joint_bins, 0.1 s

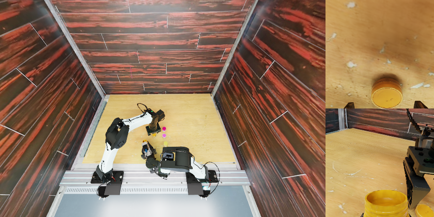R joints 82 123 36 81 60 -2, 198 65 87, 93 37 -6, 38 -92 12, 31. L joints -44 127 100 -64 0 -65, 302 18 32, -3 2 -100, 37 -93 -3, 55. Camera -112 -56 884, 62 0 -79, 0 -100 0

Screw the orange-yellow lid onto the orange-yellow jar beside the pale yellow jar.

128 128 128 128 128 128 51 128 128 125 131 128 128 157
